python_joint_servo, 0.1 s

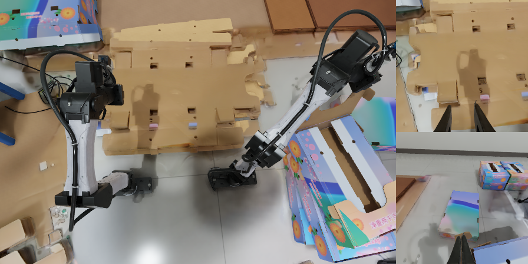R joints -48 92 117 -48 39 13, 200 -612 471, 2 -95 -30, -100 -3 3, 0. L joints -6 70 94 -76 0 0, 279 201 344, 63 -7 -78, -10 -99 0, 25. Camera -151 -29 1017, 36 -6 -93, -8 -100 3
right.servo_j([-0.843, 1.609, 2.047, -0.838, 0.673, 0.227])
right.gripper.move(0.000)
left.servo_j([-0.103, 1.220, 1.646, -1.320, 0.009, -0.001])
left.gripper.move(0.025)

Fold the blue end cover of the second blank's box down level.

right.servo_j([-0.716, 1.699, 2.115, -0.916, 0.921, 0.390])
left.gripper.move(0.026)
